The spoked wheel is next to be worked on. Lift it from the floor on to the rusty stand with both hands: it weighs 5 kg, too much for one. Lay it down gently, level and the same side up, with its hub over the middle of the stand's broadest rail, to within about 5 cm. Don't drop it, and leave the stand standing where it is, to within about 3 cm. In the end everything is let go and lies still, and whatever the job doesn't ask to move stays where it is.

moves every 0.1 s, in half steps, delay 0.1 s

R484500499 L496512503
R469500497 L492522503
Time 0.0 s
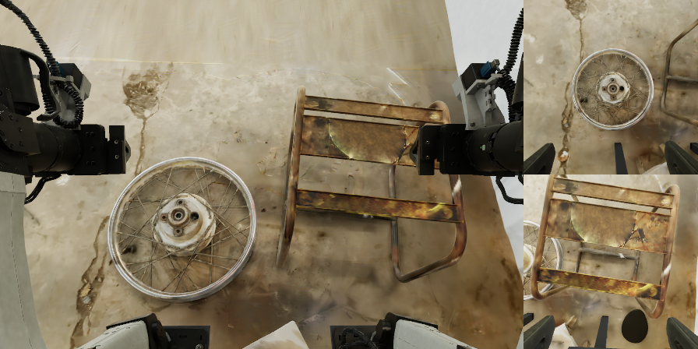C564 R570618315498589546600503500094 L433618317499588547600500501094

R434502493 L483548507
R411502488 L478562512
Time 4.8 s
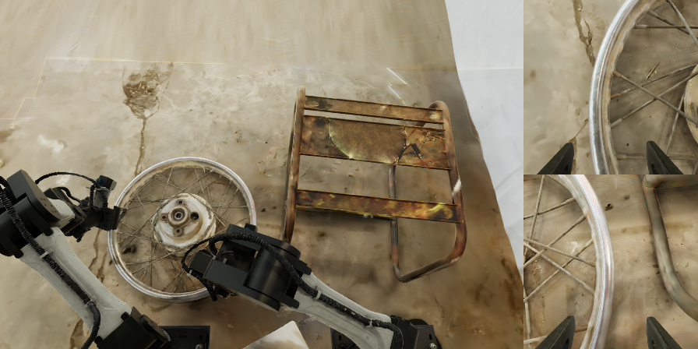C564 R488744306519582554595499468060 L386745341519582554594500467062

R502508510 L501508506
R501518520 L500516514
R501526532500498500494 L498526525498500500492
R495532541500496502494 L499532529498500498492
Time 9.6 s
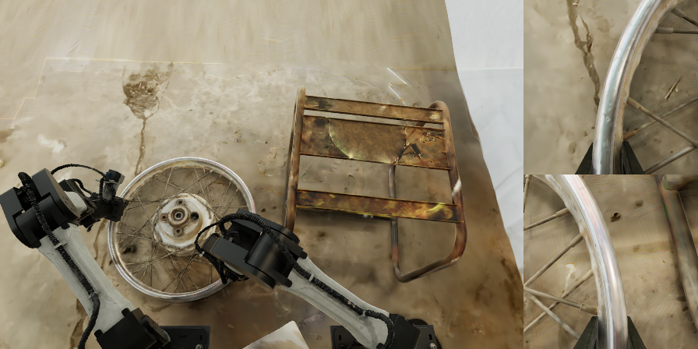C564 R490755317516582556595503469021 L387756350522582552594495467021

R497456517509500494490 L468448550522504512490
R499456516511500492490 L467448548522504512490
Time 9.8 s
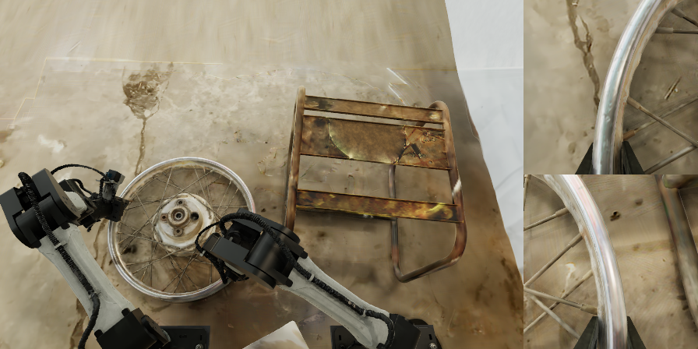C564 R490755317515582555595504468021 L387756350523582552594495467021

R497454519511500492490 L467448548522504512490
R497454519511500492490 L469448548522504511490
R499454516511500492490 L469448546522504511490
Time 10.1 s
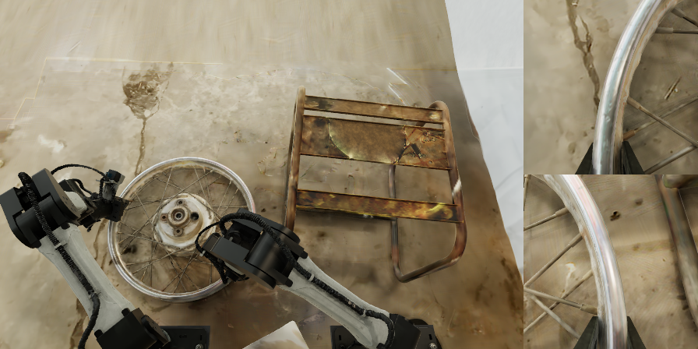C564 R490755317515582555595504468021 L387756350523582552594495466021

R499456518511500492490 L469450546520504511490
R499456520511500492490 L469450546520504511490
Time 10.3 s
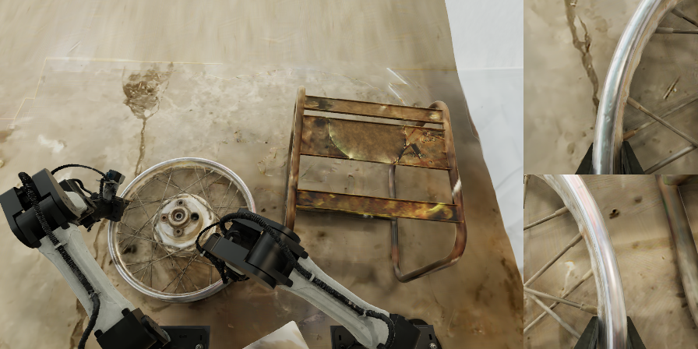C564 R490755316515583554595504468020 L387756350523582552594495466021

R498460523513500492490 L465450546522502512490
R494464525515500493490 L464448551523502514490
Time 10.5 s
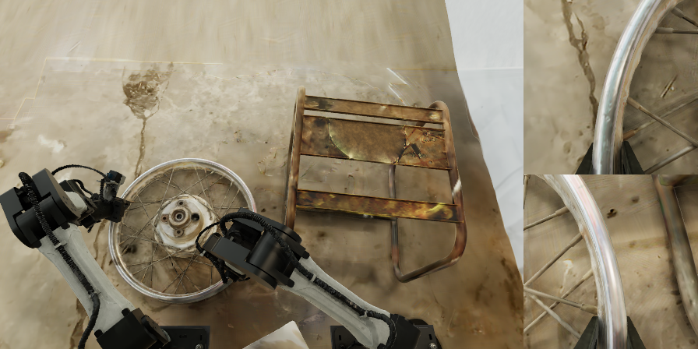C564 R491754315516583553595502468020 L388757350524583551594494466020

R492470526515500495490 L462446553525502514490
R492472528515500495490 L460446553525502514490
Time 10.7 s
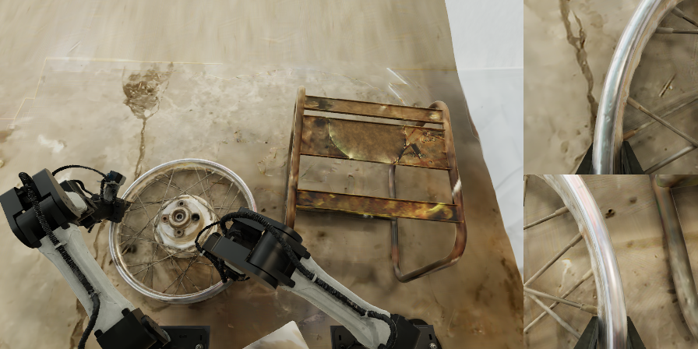C564 R491753315516584552595501468021 L388757349524583550594493466020

R490474528516500497490 L460446553525504516490
R490474528516500497490 L460444553525504516490
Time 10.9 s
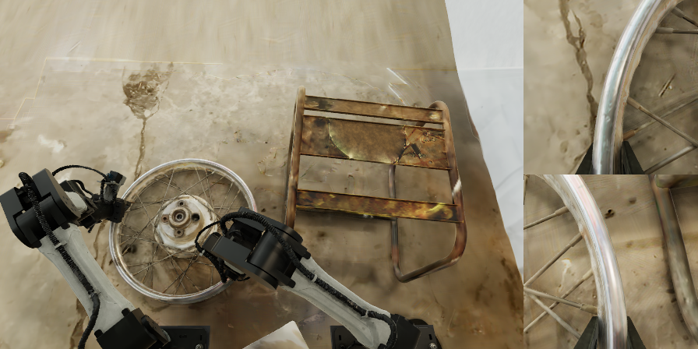C564 R491753315517584552595501468021 L388757349525583550594493466020

R490476528516500497490 L458444554525502516490
R490472528516500497490 L460440553525504516490
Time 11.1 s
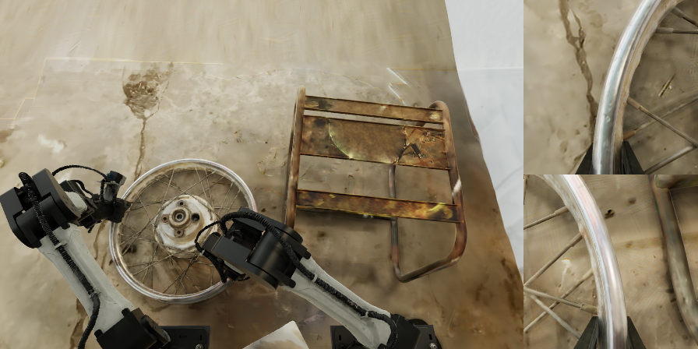C564 R491753315517584552595501468021 L388757349525583550594493466020

R488470528516500497490 L462436553525504516490
R487466529518500497490 L464428553525504516490
R483462529518500497490 L466420552525504516490
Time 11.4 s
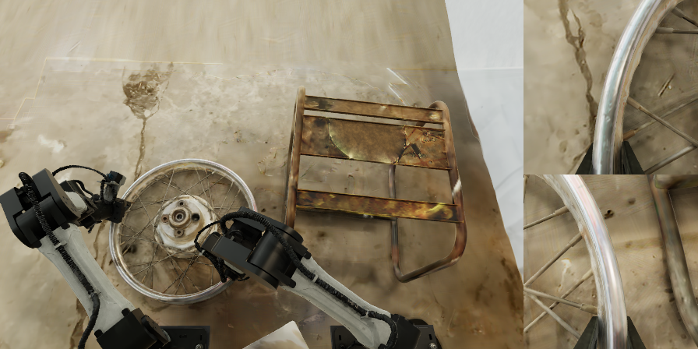C564 R491752315517584552595500468021 L388757349525583550594492466020

R477458530518500499490 L468408550525504516490
R473454533518500499490 L472398549527502518490
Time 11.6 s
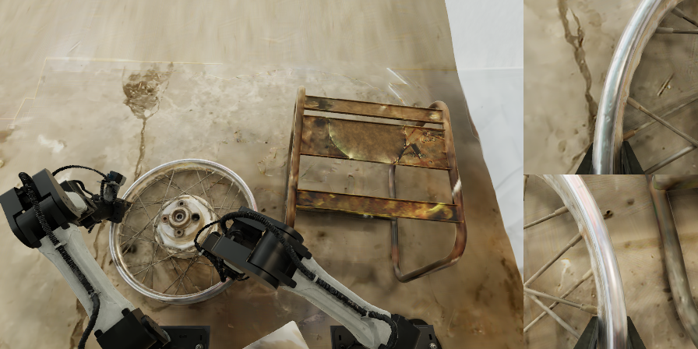C564 R491752315518584552595499468021 L388757349525583550594492466021

R467448536518500501490 L473386547527504518490
R460444539521500503490 L474370549527504518490
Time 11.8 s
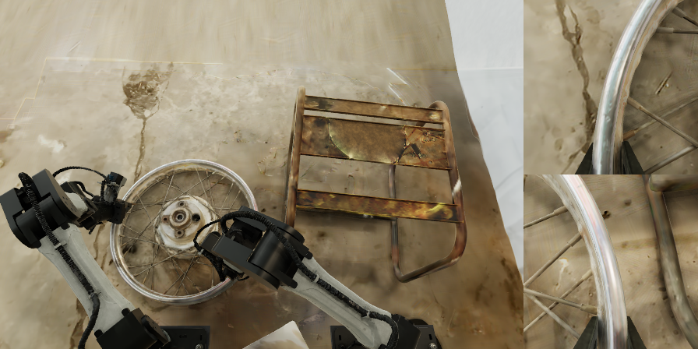C564 R492751314520584550595497468021 L389757348525583550594491467021

R448438541523500506490 L468356552528504520490
R440434544526500508490 L466344554528506520490
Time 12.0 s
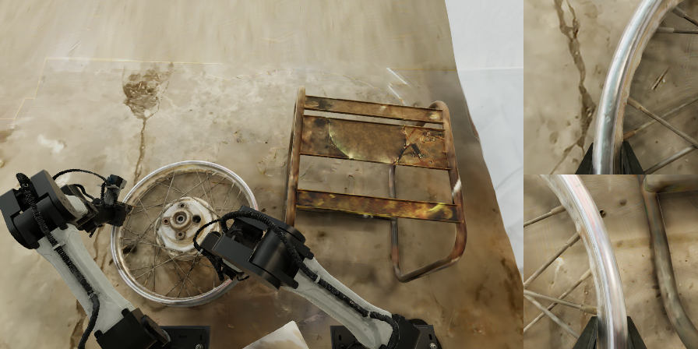C564 R493750314522584549595494468022 L389757346525583550594490469021

R434432543526500510490 L467338556528506520490
R428430544528500512490 L469338556528506520490
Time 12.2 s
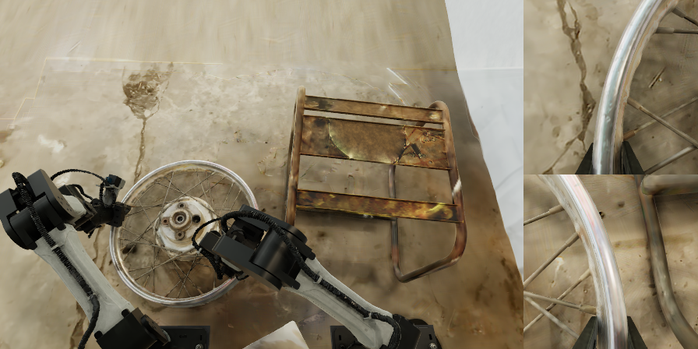C564 R493748314523584548595493468022 L389754345524583550595491469021

R428428544528498512490 L472340551527506518490
R430426542528496512490 L475348547527506516490
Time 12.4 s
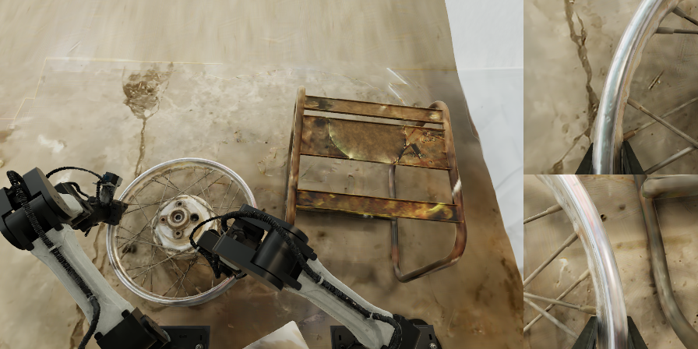C564 R492746314523584549594494468023 L388750346523583551595493469021

R434426539528496510490 L479358544525506514490
R437426537526496510490 L482364539522506512490
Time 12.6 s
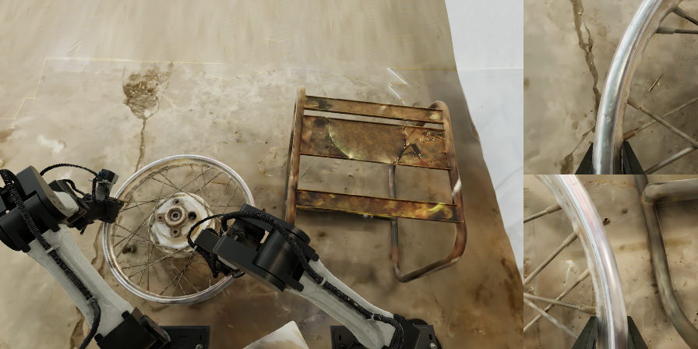C564 R490744315522584549594494467023 L386746346521582552595495470021

R439428535526496508490 L484368539522506511490
R439428535526494510490 L486366539522506511490
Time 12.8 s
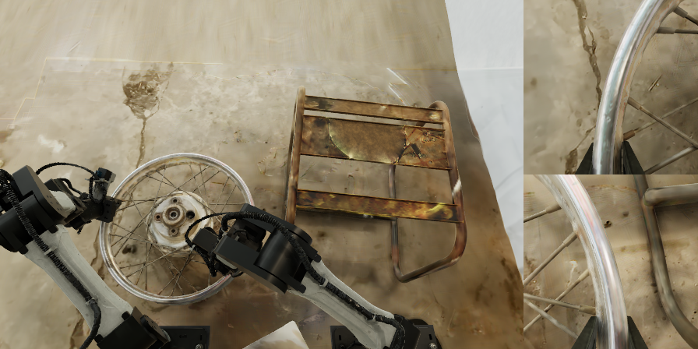C564 R490742315522584549594494468023 L386744346521582553595495470021

R439428536526494510490 L486364539522506511490
R441426536526494510490 L488362538524506512490
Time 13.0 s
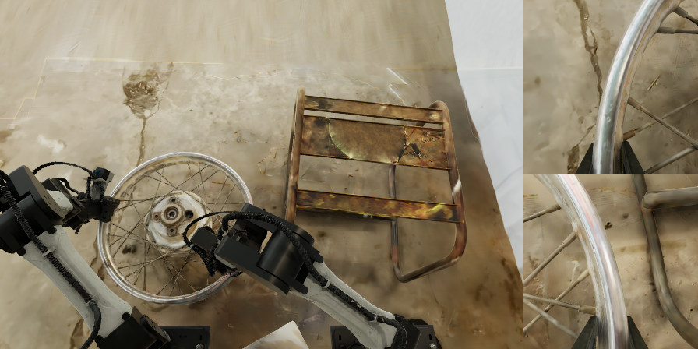C564 R489740315522584549594494468023 L385742345521582553595495471021

R441424536526494510490 L490362538524506510490
R443424536526494510490 L490362538522506511490
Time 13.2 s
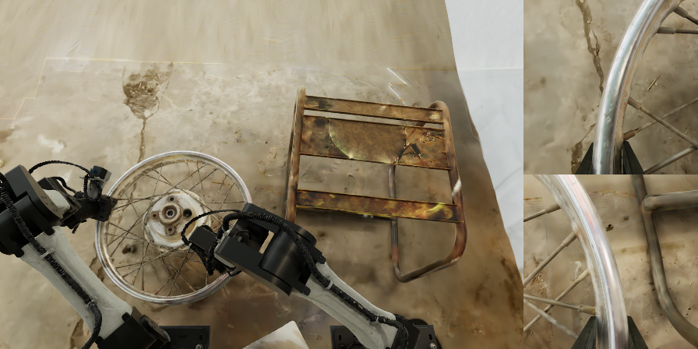C564 R489737315522584549595494468023 L384739345520582553596496471021

R443426536526492510490 L492366538522506511490
R445428536528492510490 L492368538522506511490
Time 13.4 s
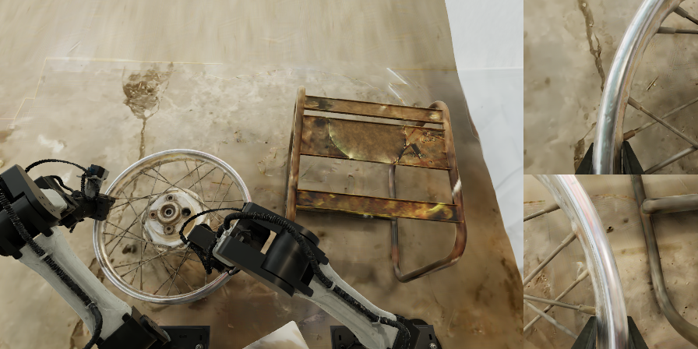C564 R488735315522584549595494468023 L384736345520582553596496471021

R445434536528492510490 L494374537522506511490
R447438535526492510490 L496380537522506511490
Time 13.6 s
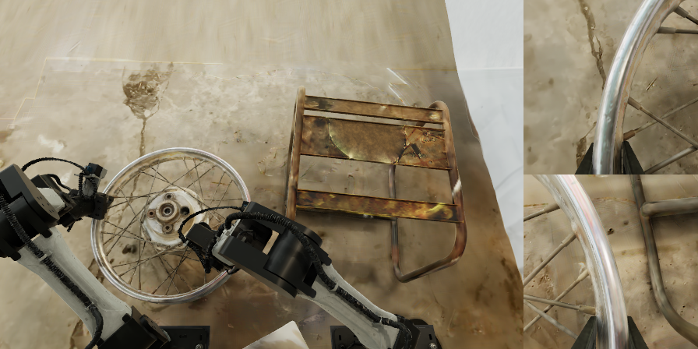C564 R488733315522584549595494468023 L383734345519582553596496472021

R447444535526492510490 L496386537522508511490
R449448535526492510490 L498392537522508511490
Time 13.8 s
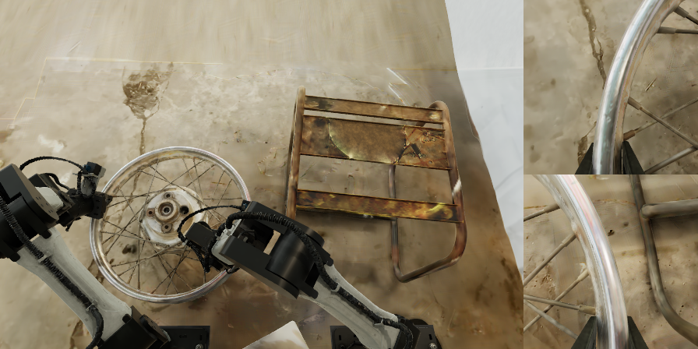C564 R488732315522584549595494468023 L383733345519582554596496472021

R449452535526492510490 L496394539522508511490
R447452535528494512490 L496394539522508511490
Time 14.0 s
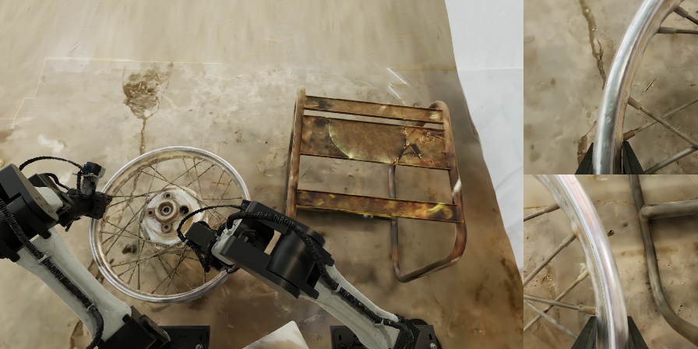C564 R488731315522584549595494468023 L383733345519582553596496472021

R447454535528494512490 L496394539522508511490
R447454535528494512490 L496394539522508511490
R447454535528494512490 L496394539522508511490
R447452535528494512490 L496394539522508511490
R447450535528492512490 L496390539522508511490
R447446535528492512490 L496386537522508511490
R447442535528492512490 L496382537522506511490
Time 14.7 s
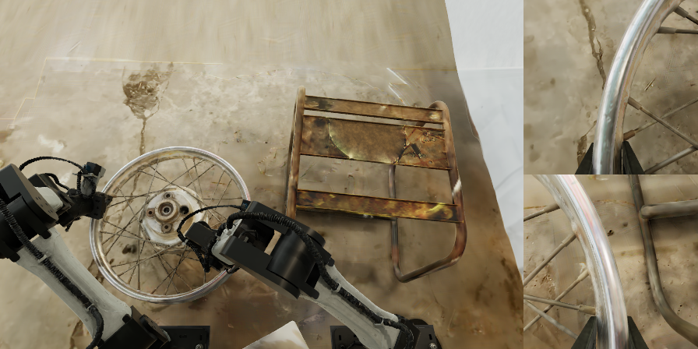C564 R488731315522584549595493469023 L383733344519582553596495472021

R445438537528492512490 L494376537524506510490
R444432540528492512490 L492368538524506510490
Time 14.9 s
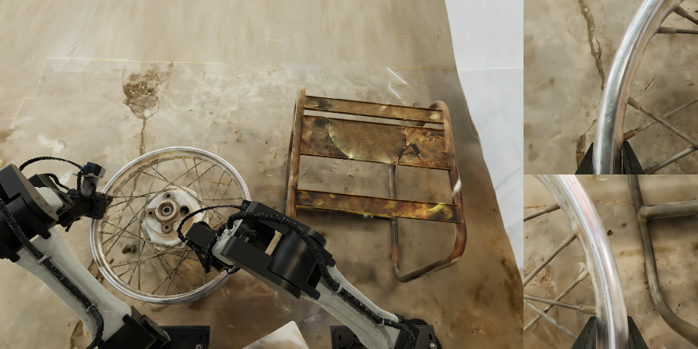C564 R488731315522584549595493469023 L384732344520582553596495472021

R444430540528492512490 L492366538524506510490
R444426540528492512490 L492362536524506510490
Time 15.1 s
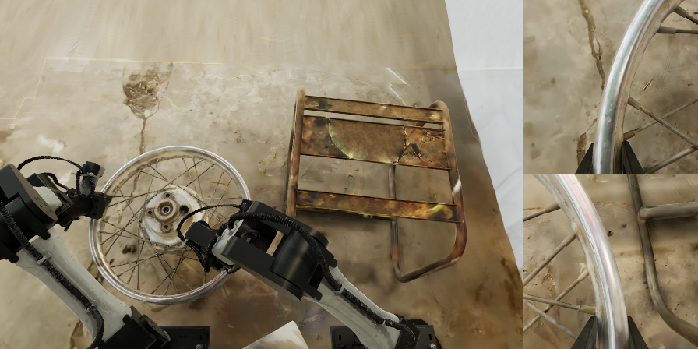C564 R488729315522584549595493469023 L384731344519582553596495472021

R446424541528490512490 L492360536524504510490
R446422541528490512490 L494358536524504510490
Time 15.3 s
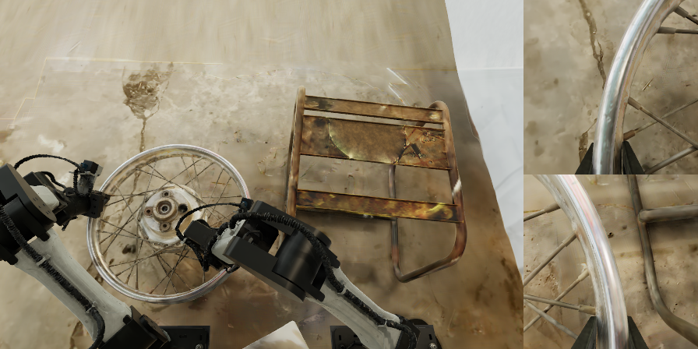C564 R488727315522584550595493469023 L383729344519582553596496472021

R448422541528490512490 L496358535524504510490
R446422543528490512490 L493358534524504510490
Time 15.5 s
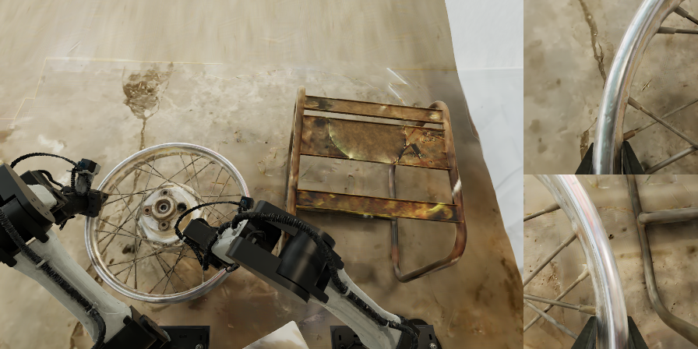C564 R488725315522584550595494470023 L383726344519582554596496473021

R446422543528490512490 L493356534526504510490
R447422545528490512490 L493356534526502510490
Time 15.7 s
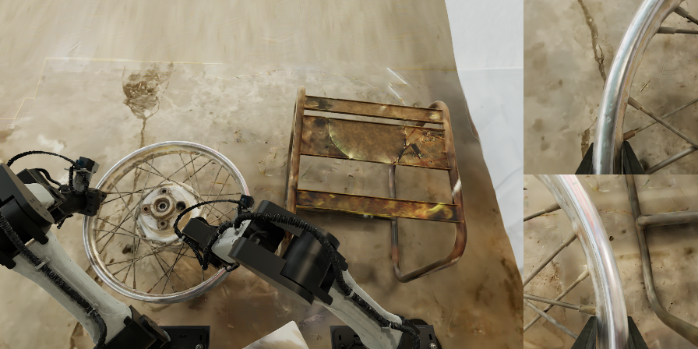C564 R488722315521584550595494470023 L383724344519582554596496473021

R449420545528490512490 L495356531526502510490
R449420547528490512490 L495356533526502510490
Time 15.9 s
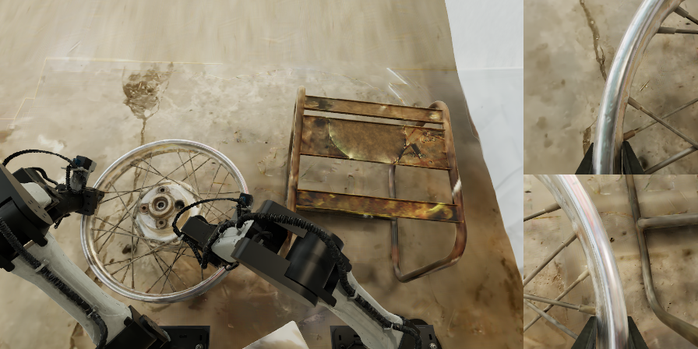C564 R488720315521584550595494471023 L382721343518582554596496474021

R449420547528490512490 L496354535526502510490
R449420549530490511490 L496354535526502510490
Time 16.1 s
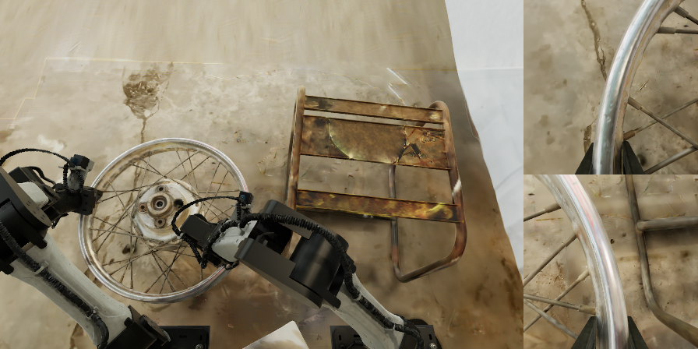C564 R488718316521584551596494471023 L382719343518582554597496474021

R449420549530490511490 L495354533526502510490
R449420547528490512490 L495354531526502510490
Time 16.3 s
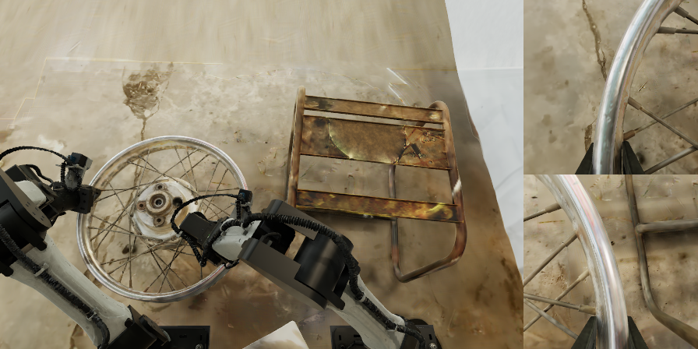C564 R488715316520583551596494472023 L382716343518582554597496474021

R449418547528490512490 L497354531526502510490
R449418549528490512490 L497352529526502510490
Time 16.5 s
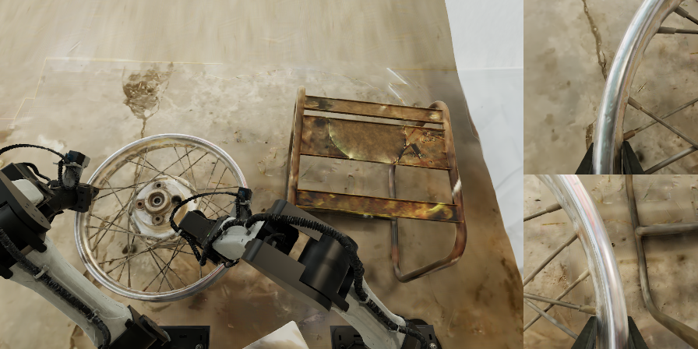C564 R487713316520583552596494473023 L382714343517582554597496475021

R449418549528490512490 L497352529526500510490
R449418549528490512490 L497350529526500510490
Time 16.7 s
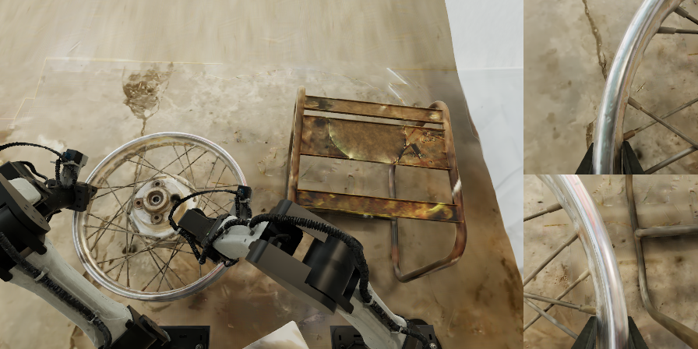C564 R487710316520583552596494474023 L382711342517582554597496475021

R450418551528490512490 L497350529528500510490
R450418551528490512490 L495350529528500510490
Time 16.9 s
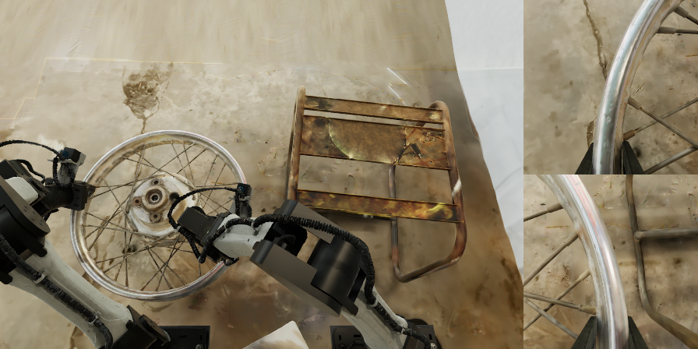C564 R487708317519583552596494474023 L382709342517582554597496476021

R450418551528490512490 L495350529528500510490
R450418551529490513490 L495348529528500510490
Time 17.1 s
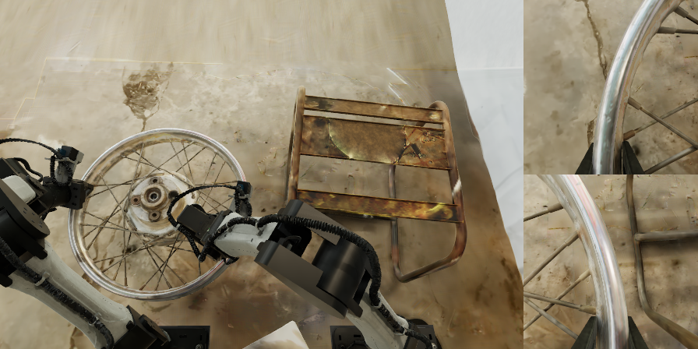C564 R488705317519583552597494475023 L382706342517582554597496476021

R448416551529490513490 L495344529528500510490
R448414551529490513490 L493342530528500512490
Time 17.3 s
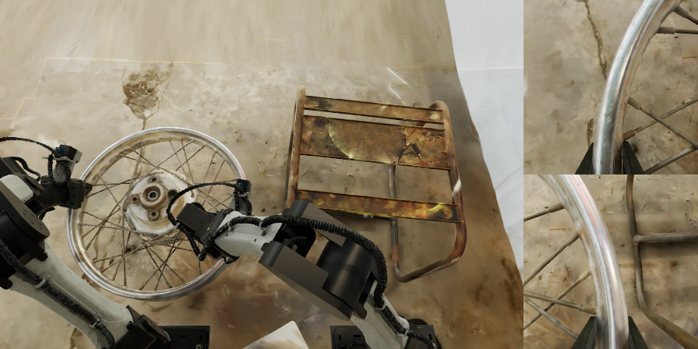C564 R488703317519583553597493476023 L382705341517582554597495477021

R446414554529492513490 L493340530530500511490
R444414554529492515490 L493338532530500511490
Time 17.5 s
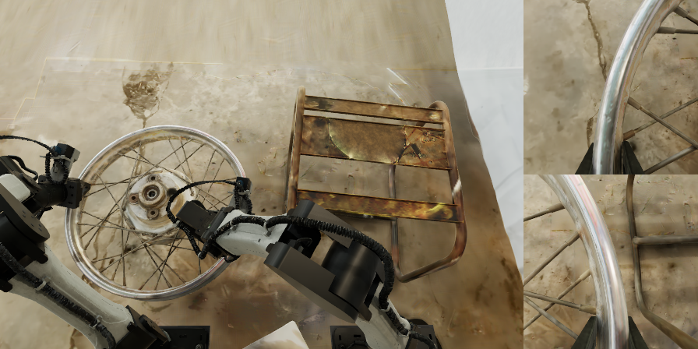C564 R488701317518583553597493477023 L382702341517582554597495477021

R444414554529492515490 L491336532530498511490
R444410556529492515490 L491336532530498511490
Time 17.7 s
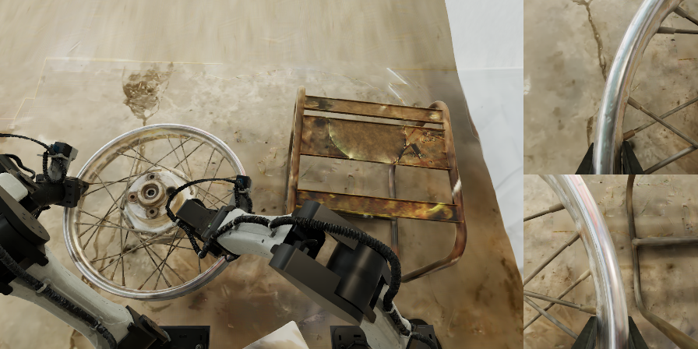C564 R488699317518583553597493478023 L382700340517582554597495478021

R442408556529492515490 L489332532531498513490
R441408559529492515490 L489330532531498513490
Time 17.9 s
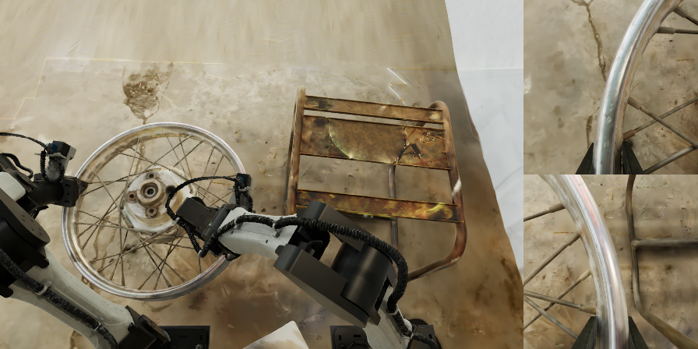C564 R489697318518583553597493479023 L382698340517583554597494478020

R439406559529492515490 L488328535531498515490
R437404561529490515490 L486326535533498515490
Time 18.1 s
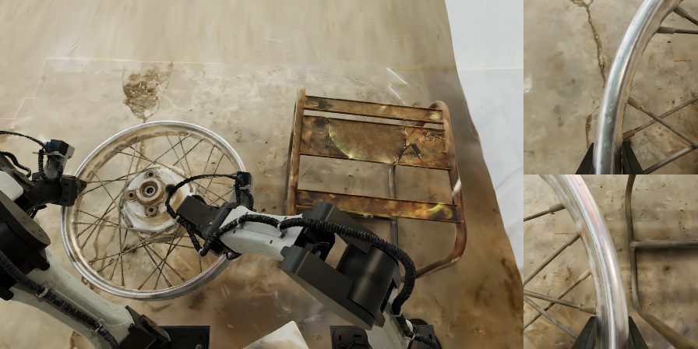C564 R489695318518583553597493479023 L382696339517583554598494479020

R435402561529490515490 L484322535533498515490
R435402561529492517490 L484318535533498515490
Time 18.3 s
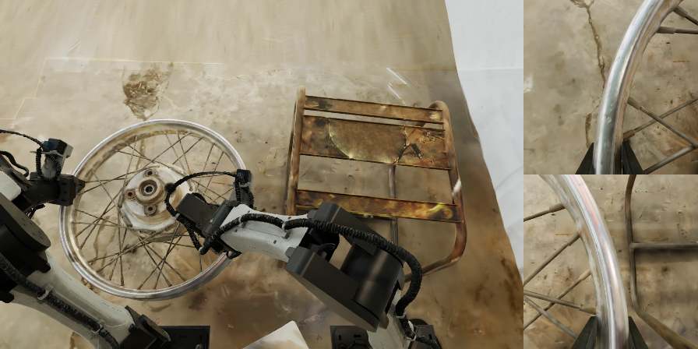C564 R489692318518583553598492480023 L382694339517583554598494480020

R435400561529492517490 L484316537533498517490
R435400561529492517490 L482312539533498517490
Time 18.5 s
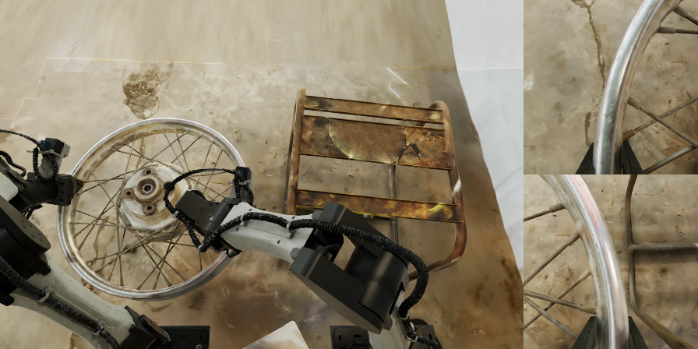C564 R489690318517583553598492481023 L382693338517583554598493481020

R435398561530492519490 L484310539533498517490
R435400561530492519490 L484308539534498519490
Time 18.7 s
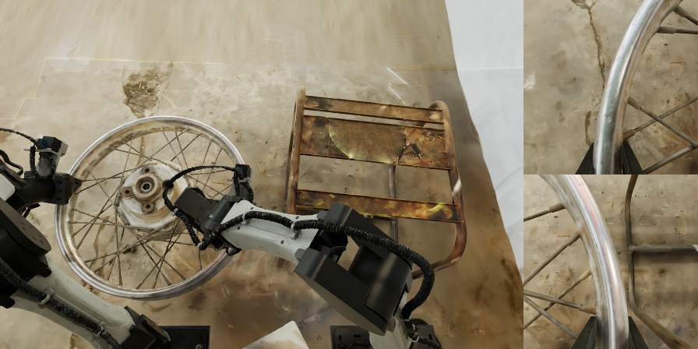C564 R489688319517583553598492481023 L382690338517583553598493481020

R435400561530492519490 L484310539536498518490
R435404560529492517490 L484316537536498518490
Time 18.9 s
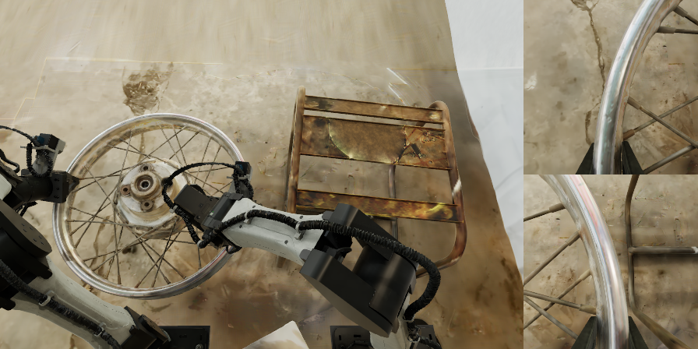C564 R489686319517583554598492482023 L382688338516583553598492482020

R435410560529492517490 L484322539536498518490
R435418558530494519490 L484328539536500518490
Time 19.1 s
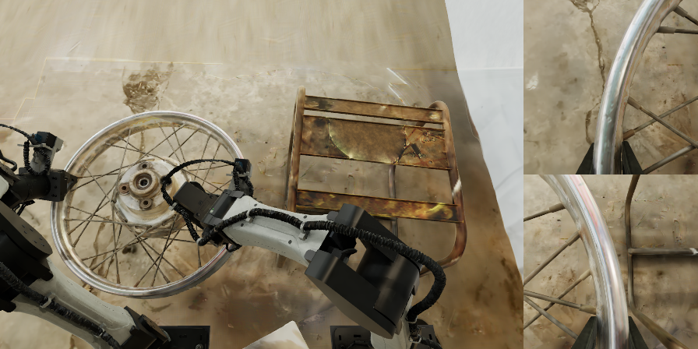C564 R489684320517583554598492482023 L382686338516583553598492482020

R434424556530494519490 L484332539536500518490
R434426556530494519490 L485334541536500518490
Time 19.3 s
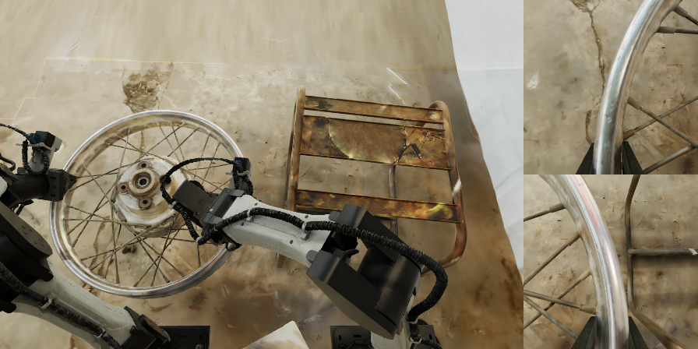C564 R489683320517583554598492482023 L382685338516583553598492482020

R434426556530494519490 L485336541536500520490
R434426556530494519490 L487336541536500520490
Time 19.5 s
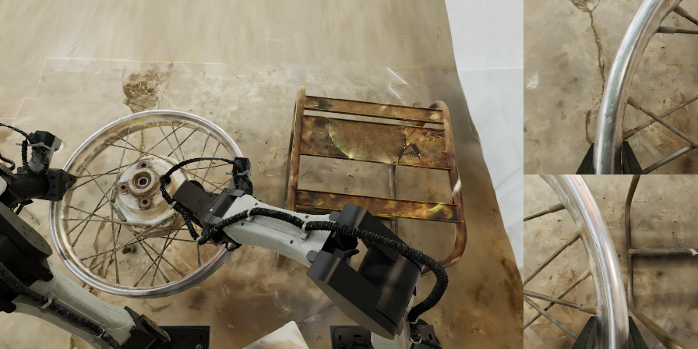C564 R489683320517583554598492483023 L382685337516583553598492482020

R436428555530494519490 L485338541536500520490
R438434553530496519490 L487336543536502520490
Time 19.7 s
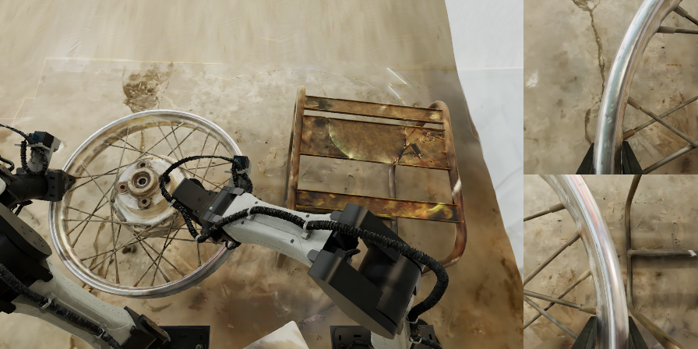C564 R489682320517583554598491484023 L382685337516583553598491483020

R437438549530498521490 L487338545536502522490
R439438549530498521490 L487338545536504522490
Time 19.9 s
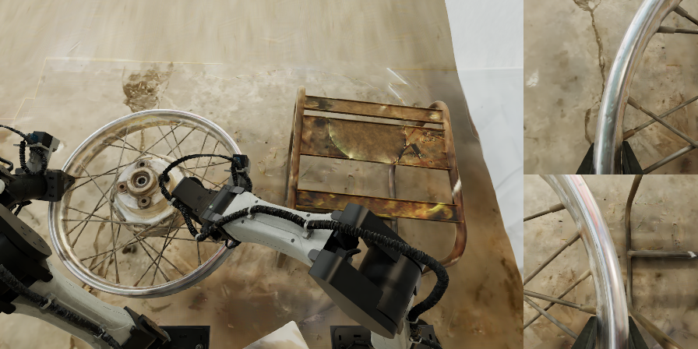C564 R489682321517583554598491484023 L381685337516583553598491484020

R439438549530498521490 L489340544536504522490
R443442546530498519490 L489340546536504522490
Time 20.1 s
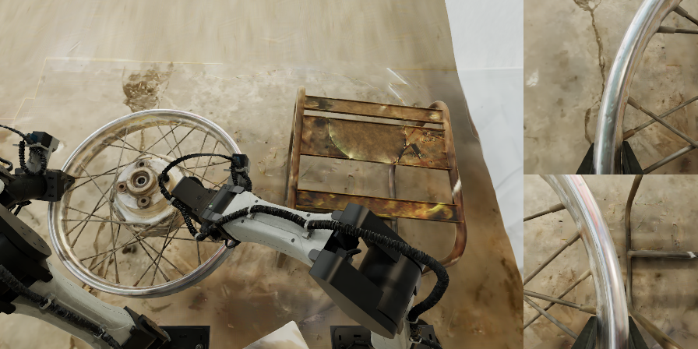C564 R489681321517583554598490484023 L381685337516583553598491484020

R443444546530498521490 L490340548538504522490
R443444546528500522490 L490340548538504522490
